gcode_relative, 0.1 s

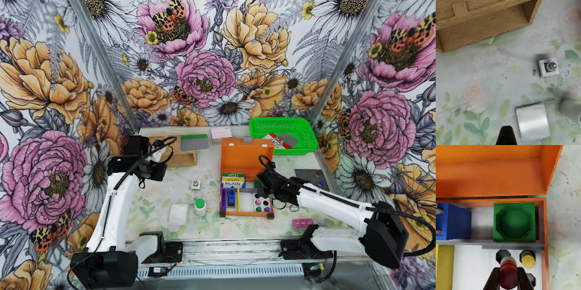R 238 -159 107, 53 5 -85, -6 -99 -10, 17. L 253 291 235, 46 -12 -88, -25 -97 0, 0. Camera -155 65 881, 65 -2 -76, -2 -100 0

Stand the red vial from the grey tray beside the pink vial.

T1 G91 G1 X-0.9 Y1.5 Z-3.7 A0.0 B0.0 C0.1 S0.0
T2 G91 G1 X0.0 Y0.0 Z0.0 A0.0 B0.0 C0.0 S0.1
